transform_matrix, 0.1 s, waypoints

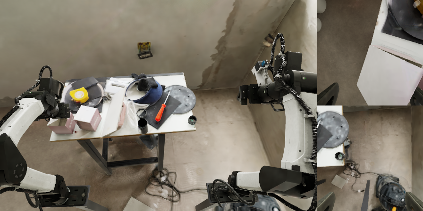R 282 -400 309, 48 1 -88, 1 -100 -1, 94. L 323 439 134, 28 39 -88, 29 -90 -31, 94. Camera -129 -31 863, 56 -2 -83, -2 -100 1
right matrix: 0.877 0.014 0.480 0.282 0.008 -1.000 0.014 -0.400 0.480 -0.009 -0.877 0.309; gripper: 0.094
left matrix: 0.916 0.288 0.279 0.323 0.164 -0.905 0.393 0.439 0.366 -0.314 -0.876 0.134; gripper: 0.094

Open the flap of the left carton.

right matrix: 0.877 0.014 0.480 0.282 0.008 -1.000 0.015 -0.400 0.480 -0.009 -0.877 0.309
left matrix: 0.909 0.279 0.311 0.322 0.140 -0.905 0.403 0.444 0.394 -0.323 -0.861 0.142
